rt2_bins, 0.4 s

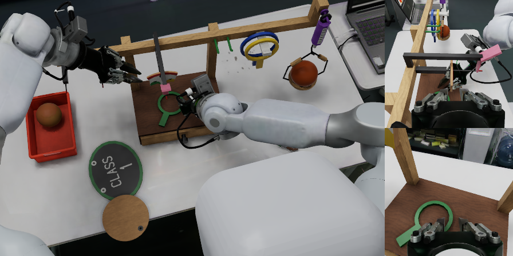R 644 -82 89, 63 16 -76, 25 -97 0, 26. L 616 40 304, -8 -70 -71, -100 7 4, 23. Camera -31 79 1314, 42 -12 -90, -27 -96 0

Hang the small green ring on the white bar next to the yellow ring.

0 134 129 121 128 128 128 181 128 128 128 128 128 128 193
